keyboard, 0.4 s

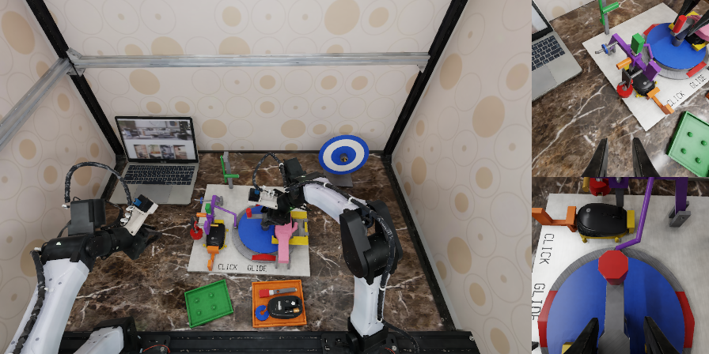R -2 781 494, -61 79 4, 4 -2 100, 43. L -306 688 382, 44 71 55, 79 0 -62, 24. Camera 879, 0 76 65, 100 0 0

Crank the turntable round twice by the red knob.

R> d21 r30 s2 e2 l1
